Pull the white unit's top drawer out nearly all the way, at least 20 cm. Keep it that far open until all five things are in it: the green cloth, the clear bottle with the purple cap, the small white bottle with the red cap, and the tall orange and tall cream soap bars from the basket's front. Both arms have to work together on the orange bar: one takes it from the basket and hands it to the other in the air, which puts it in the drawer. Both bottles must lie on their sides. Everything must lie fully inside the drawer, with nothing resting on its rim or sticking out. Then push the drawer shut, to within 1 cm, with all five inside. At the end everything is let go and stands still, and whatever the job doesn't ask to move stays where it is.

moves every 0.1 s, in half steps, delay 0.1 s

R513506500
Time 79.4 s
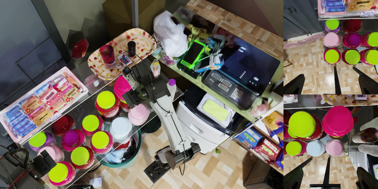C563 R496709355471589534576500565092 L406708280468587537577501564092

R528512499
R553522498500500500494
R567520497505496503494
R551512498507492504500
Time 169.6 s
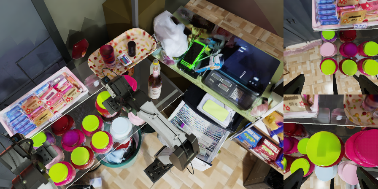C563 R469723356456580542570501572091 L403710292463581546578500563092

R411432505516498517500 L491520561512492511500
R437442503512500515500 L495520536506492506500
R436446505512500515500 L490522536506490506500
R426448506513500518500 L484526548510490507500
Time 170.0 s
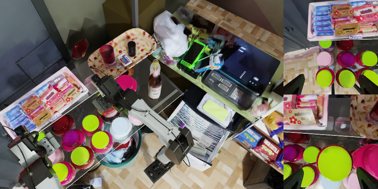C563 R458720358453576545569500573091 L401711302458574552578500563092

R409448509517498520500 L483534561511492510500
R435456504512498515500 L488536539503492504500
R438468506510500515500 L486542540501490503500
R430472513513498518500 L480540551504490505500
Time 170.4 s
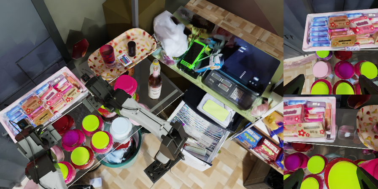C563 R447719359449572548568499573091 L399713311453567557577500564092

R418476513513496518500 L479546557506492506500
R440480507509496514500 L485548537499492502500
R448480504509498514500 L487544529497492501500
R452472504510498515500 L487534529501494503500
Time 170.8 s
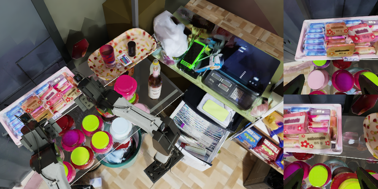C563 R437722363446567550567499574091 L397717320449563559576500565092

R456480502509496514500 L486536527501494503500
R462488500506496510500 L489540521497494501500
R467488498504496509500 L491538518496494500500
R473490495505496507500 L494532515496494498500
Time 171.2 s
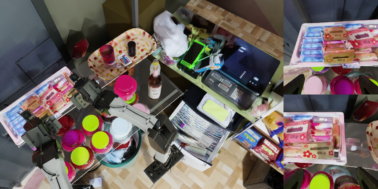C563 R431723365443563552567500574091 L395719325447560560576500565092

R473490495505496507500 L493530512498494499500
R476490494503496506500 L493528512
R477498492 L493528512
R477498492 L494530511496496500500
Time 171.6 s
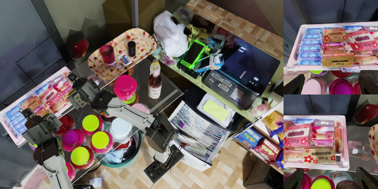C563 R429723366441562553567500574091 L394720327447559561575500566092

R480492492504496505500 L495526509
R484482492503496506500 L498522504
R489482490503496506500 L499524502
R490484488 L500524500
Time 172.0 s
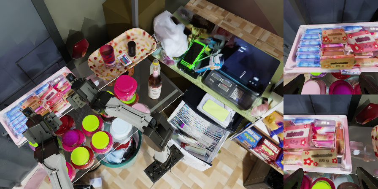C563 R427724366441561553567500575091 L394721328446558561575500566092

R490486488 L498524499
R493486487 L498524499
R495486488 L498518499
R497488492 L500510500
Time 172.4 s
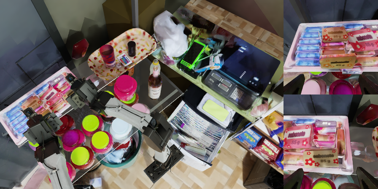C563 R426724365440561552566500575091 L394723328446560559574501567092

R498488495
R500490496
R502490496
R502490496
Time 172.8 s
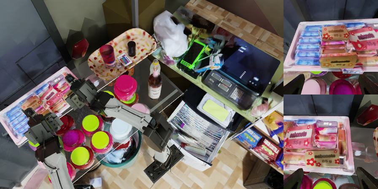C563 R426724365440560552566500575091 L394724328445560559574501567092

R501490498
R501490498
R501492498
R501494498
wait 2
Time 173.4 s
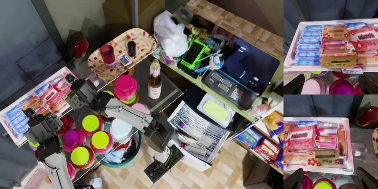C563 R426722365439559553566500575091 L394724328445560559574501567092

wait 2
R489502503 L494498511
R478504507 L489498521
R459504514 L480492542
R436506523 L474474558
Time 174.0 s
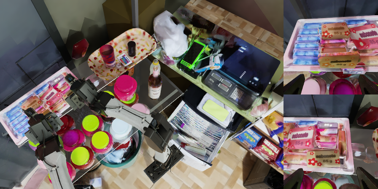C563 R425722365439559553565500576091 L393728330447563557574502567092

R435518525 L475466557509498505500
R445530523 L476472546509498505500
R464540517 L482490529507498504500
R474544516 L485500519507498504500
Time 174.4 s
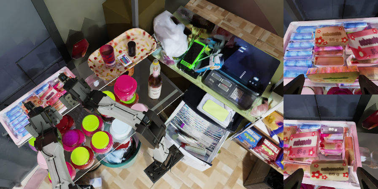C563 R417725367438560551564500577091 L390730337447563557574502567092

R483550511 L493510510507498504500
R494572508497504494500 L496530503
R498574504495504488500 L500534496
R497556505496504491500 L502516496
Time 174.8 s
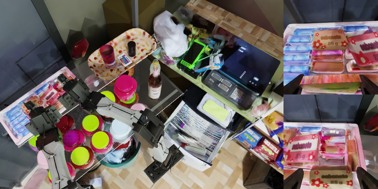C563 R416728367437557552564501577091 L389733339446560559574501568092

R496542507497504494500
R496540507497504494500
R498540508497504492500
R498538508497504492500
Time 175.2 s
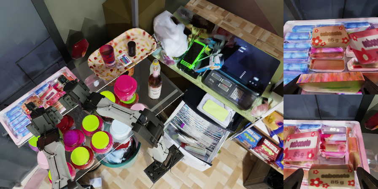C563 R415729367437557552564501577091 L389733339446560559574501568092

R499534506497504494500
R500522504
R499510502499502497460 L498498499500500500460
R499502502500500500460 L500498500500500500460
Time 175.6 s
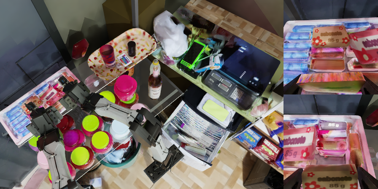C563 R415733368439560552565500576082 L389733339445560558573501568084

R500500500500500500460 L499498502500500500460
R500500500500500500460 L499498502500500500460
R500500500500500500460 L499498502500500500460
R500488500 L499488502
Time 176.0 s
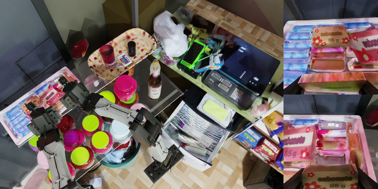C563 R415733368439560552566500576082 L389733339445560558573501568084

R500476500 L499476502
R499450502 L499450502
R497424501 L498426504
R494400503 L497406505504500505490
R492384503504498509490 L495392509508500506490
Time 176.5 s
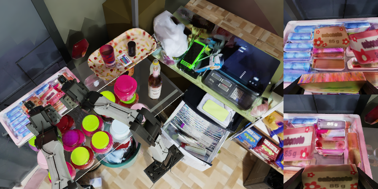C563 R416730368443564551566499575082 L389728337447564556573502568084

R489380503506498510490 L494390511510500507490
R489386503506498510490 L493394510510500507490
R489404503506498510490 L494410508508500506490
R492418503506498510490 L494422508506500506490
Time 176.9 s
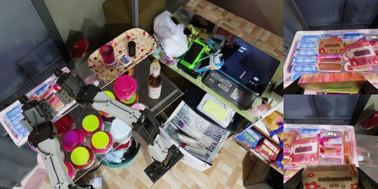C563 R416716368442563551566499575082 L389715338446562557573502568084

R495440502504498509490 L494444506506500506490
R496452500505498507490 L494458506506500506490
R497462501503498506490 L495470504507500504490
R497464501503498506490 L495470504507500504490
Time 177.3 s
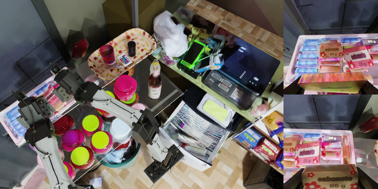C563 R415714368442563552566500575082 L389712338446562557573502568084

R498462499505498507490 L495470504506500506490
R498460499505498507490 L495470504506500506490
R498464499505498507490 L496472503505500503490
R501472498503498506490 L499480502
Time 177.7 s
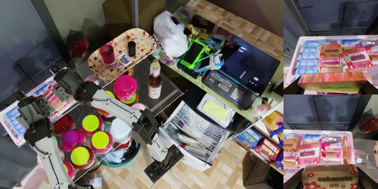C563 R415711369440561552566500575082 L389710339445560558573501568084

R501484498 L500490500
R502486496 L500502500
R502488496
R501488498
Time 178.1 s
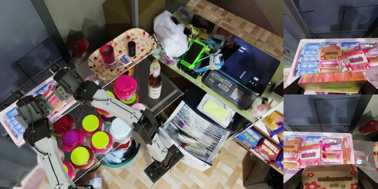C563 R415711369440561552566500575082 L388708339445560558573501568084

R503488499
R503488499
R503488499
R503488499
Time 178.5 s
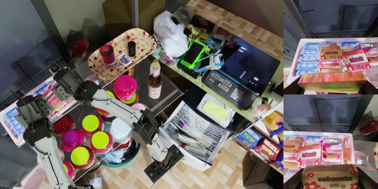C563 R415710368440561552565500576082 L388708339445560558573501568084

R503488499
R503490499
R503490499
R502496501
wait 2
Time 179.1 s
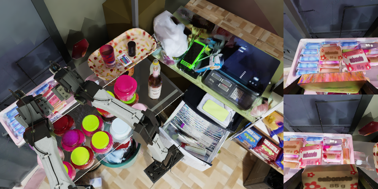C563 R415709368439560552565500576082 L388708339445560558573501568084

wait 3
R500504500
R500504500
R500504500
hold
R514502496
R526498489
R552494478499502497490
R572492470
R568496475
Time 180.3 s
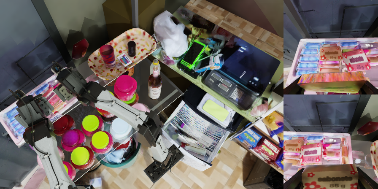C563 R421705365438559553565501576082 L388709339445560558573501568084

R571502477497504496490
R575512478497504494490
R582518478495504493490
R564520486495504493490
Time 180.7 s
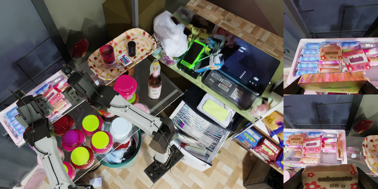C563 R432701360437556554566501575082 L388709339445560558573501568084

R567522488494504490490
R573530486492504489490
R585534484491504486490
R565528489494502490490
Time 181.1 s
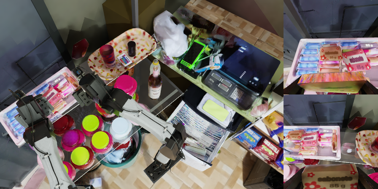C563 R444699357439557555568501574082 L388709339445560558573501568084

R565528493494502490490
R573540495493502487490
R584546495490502485490
R562540494490500488490
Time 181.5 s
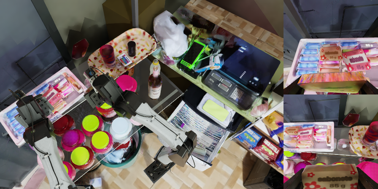C563 R457698356441558556570501572082 L388709339445560558573501568084

R560538498490498488490
R566546499489498487490
R580554502486500484490
R557546499489498487490
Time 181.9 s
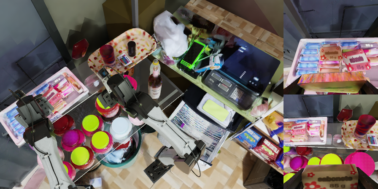C563 R469698356444560557571500570082 L388709339445560558573501568084

R555544499489496490490
R563552501486496488490
R577558504485498485490
R552548500488494489490
